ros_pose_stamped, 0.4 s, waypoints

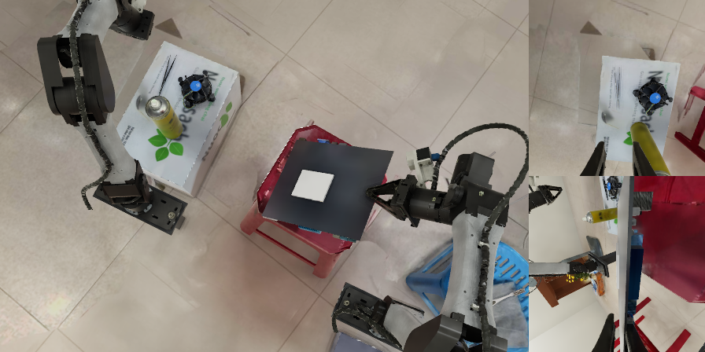R 211 -155 640, -8 81 -58, -9 -59 -80, 10. L 372 498 505, 27 2 -96, 13 -99 1, 26. Camera -23 -29 1552, 18 9 -98, 44 -90 0
right_pose: {position: {x: 0.2109, y: -0.1551, z: 0.6397}, orientation: {x: -0.890, y: 0.021, z: 0.058, w: 0.452}}
right_gripper: {position: 0.0103}
left_pose: {position: {x: 0.3724, y: 0.4984, z: 0.5049}, orientation: {x: -0.989, y: -0.068, z: -0.135, w: 0.003}}
left_gripper: {position: 0.0259}

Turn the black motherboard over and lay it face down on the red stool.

right_pose: {position: {x: 0.2338, y: -0.1488, z: 0.6165}, orientation: {x: -0.799, y: -0.018, z: 0.009, w: 0.601}}
right_gripper: {position: 0.0000}
left_gripper: {position: 0.0257}
